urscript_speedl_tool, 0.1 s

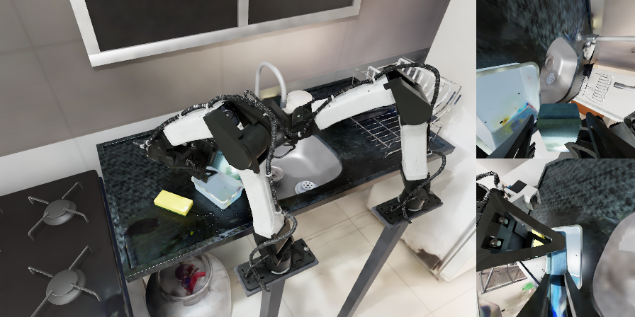R -15 664 695, -75 65 7, 53 53 66, 19. L -60 676 710, 58 59 56, 35 -80 49, 75. Camera 794, 0 69 73, 100 0 0

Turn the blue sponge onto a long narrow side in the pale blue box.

speedl(in_tool([0.000, 0.000, 0.000, 0.00, 0.00, 0.00]), a=5) # right
rq_move(218) # right
speedl(in_tool([-0.003, 0.005, -0.137, 0.00, 0.00, 0.00]), a=5) # left
rq_move(48) # left
